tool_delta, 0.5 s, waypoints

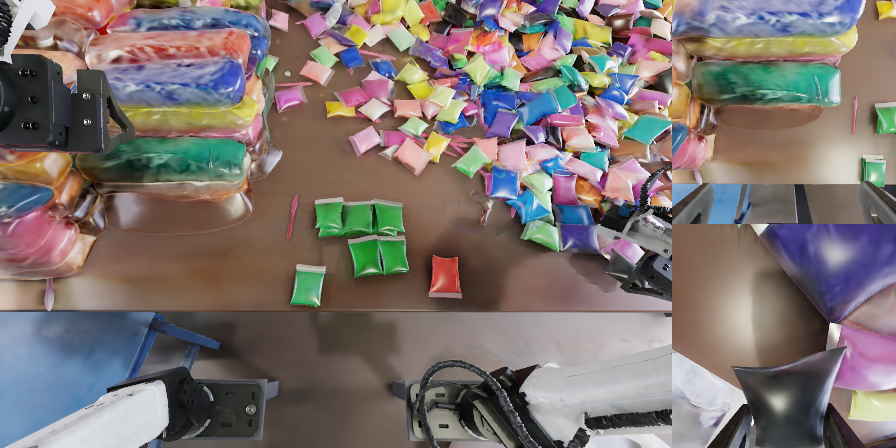R 499 504 140, 0 100 0, 74 0 67, 46. L -263 243 221, -2 88 47, 100 2 0, 94. Camera 552, 0 90 43, 100 0 0

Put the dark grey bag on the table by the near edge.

R480509524502500483467 L500500500
